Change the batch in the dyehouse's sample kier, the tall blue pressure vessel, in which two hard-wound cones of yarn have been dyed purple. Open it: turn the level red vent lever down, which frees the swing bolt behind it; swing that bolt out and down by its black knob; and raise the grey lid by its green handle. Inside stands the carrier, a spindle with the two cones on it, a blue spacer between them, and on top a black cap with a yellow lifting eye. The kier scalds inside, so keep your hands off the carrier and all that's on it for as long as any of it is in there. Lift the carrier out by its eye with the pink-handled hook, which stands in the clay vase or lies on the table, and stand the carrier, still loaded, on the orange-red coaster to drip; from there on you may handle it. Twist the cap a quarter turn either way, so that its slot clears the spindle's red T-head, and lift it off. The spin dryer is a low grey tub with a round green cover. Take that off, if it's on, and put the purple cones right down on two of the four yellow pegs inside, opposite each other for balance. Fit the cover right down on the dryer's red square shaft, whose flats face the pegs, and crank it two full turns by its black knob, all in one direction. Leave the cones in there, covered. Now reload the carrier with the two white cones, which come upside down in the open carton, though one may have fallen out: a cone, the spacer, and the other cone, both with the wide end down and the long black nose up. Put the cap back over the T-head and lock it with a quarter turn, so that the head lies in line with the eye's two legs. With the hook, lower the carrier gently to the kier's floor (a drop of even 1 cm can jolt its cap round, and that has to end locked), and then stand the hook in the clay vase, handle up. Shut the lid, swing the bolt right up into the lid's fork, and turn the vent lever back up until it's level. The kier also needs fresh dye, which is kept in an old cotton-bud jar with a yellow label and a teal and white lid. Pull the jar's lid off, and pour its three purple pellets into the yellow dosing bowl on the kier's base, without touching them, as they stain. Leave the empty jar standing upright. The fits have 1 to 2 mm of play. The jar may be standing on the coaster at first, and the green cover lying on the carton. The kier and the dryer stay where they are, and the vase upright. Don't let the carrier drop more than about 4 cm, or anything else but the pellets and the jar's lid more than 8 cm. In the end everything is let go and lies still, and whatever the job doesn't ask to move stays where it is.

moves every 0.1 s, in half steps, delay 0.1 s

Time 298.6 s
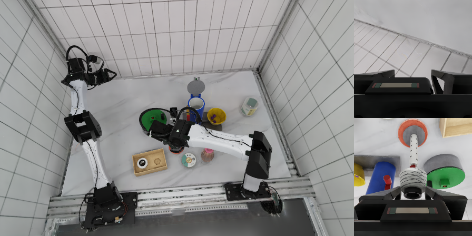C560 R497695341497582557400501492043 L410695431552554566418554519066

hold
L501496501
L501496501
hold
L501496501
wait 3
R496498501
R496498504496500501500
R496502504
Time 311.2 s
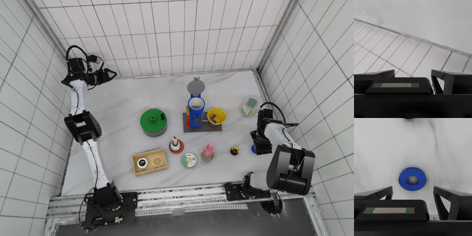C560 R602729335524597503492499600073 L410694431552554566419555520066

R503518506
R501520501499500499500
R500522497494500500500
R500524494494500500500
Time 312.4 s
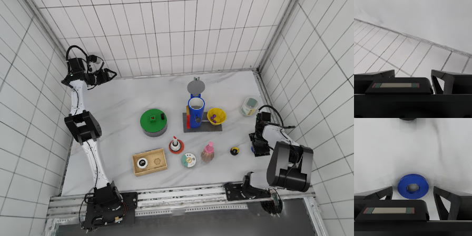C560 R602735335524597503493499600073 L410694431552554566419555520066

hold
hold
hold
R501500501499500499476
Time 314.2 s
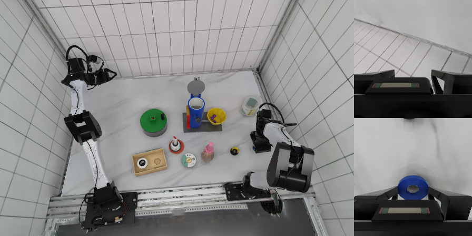C560 R602729335525597502490500599053 L410694431552554566419555520066

R471378470489432506500
R459382470487424507500
R452384471487420507500
R437394475487420507500
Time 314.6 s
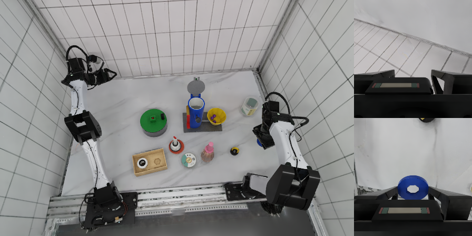C560 R600708334525596510461500592053 L410694431552554566419555520066

R427398476489420506500
R413412482489422506500
R404422485491424506500
R393438490491426506500
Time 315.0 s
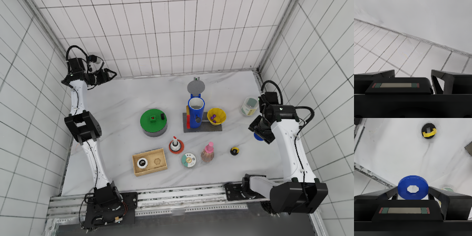C560 R589690335520596518427502569053 L410694431552554566419555520066

R386448494494428506500
R378462498494432506500
R377470500496434504500
R373478501499458504500
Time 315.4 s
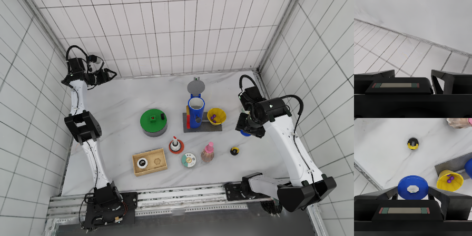C560 R571681336511596525406503534053 L410694431552554566419555520066

R370484504500480503500
R366490505
R364496507501510504500
R363502505501514504500
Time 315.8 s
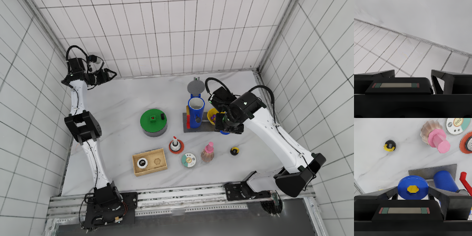C560 R547679337506596526401503513053 L410694431552554566419555520066

R363504502500514506500
R363510502500514506500
R363514502500514506500
R358528507500512508500
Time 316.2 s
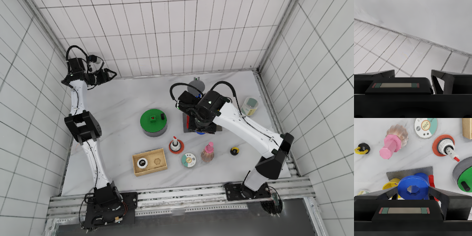C560 R522680338505596526401502513053 L410694431552554566419555520066

R354538511501512510500
R380570514501510510500
R402598517501510510500
R449588513500510506500
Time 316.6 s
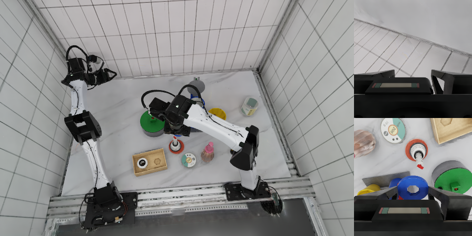C560 R500689339503597526401500514053 L410694431552554566419555520066

R476570510500508503500
R490544504500506503500
R500530500499506501500
R500516500
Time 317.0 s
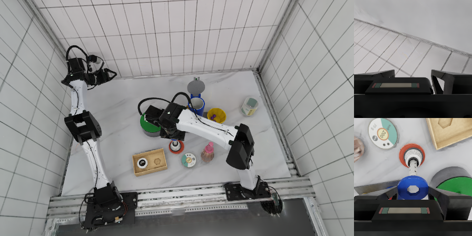C560 R497699339505597525401501516053 L410694431552554566419555520066

R500508500
R500504500
R501504499
hold
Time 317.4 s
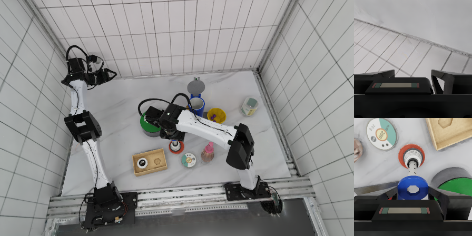C560 R497701339505597525401501517053 L410694431552554566419555520066

R501504499
hold
hold
hold
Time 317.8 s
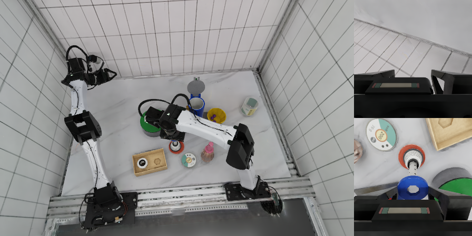C560 R497701339505597525402501518053 L410694431552554566419555520066

hold
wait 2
R500500500503500500500
R497502500
R497506500
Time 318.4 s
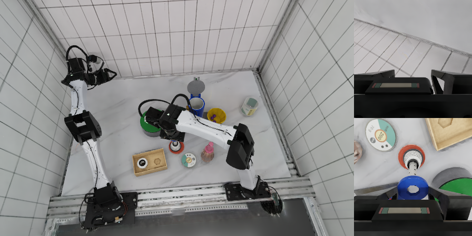C560 R497702339505597525402501518053 L410694431552554566419555520066

R496508501
R496514501504498501500
R496512501
R494510503
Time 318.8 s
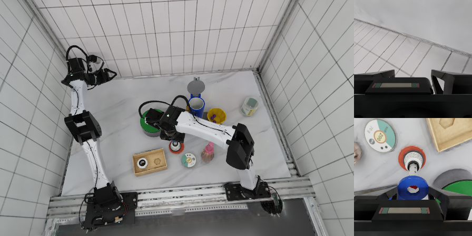C560 R497705339506597524402501519053 L410694431552554566419555520066

R493506504506498503500
R494508503506498503500
R496506501
R496506501
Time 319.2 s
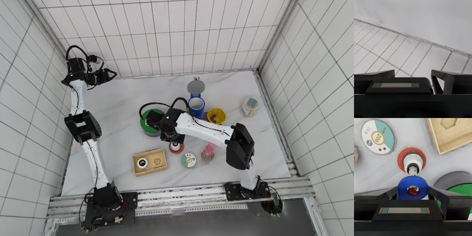C560 R497708339506597524402501519053 L410694431552554566419555520066

R494504503
R494506503
R496506504
R497508503
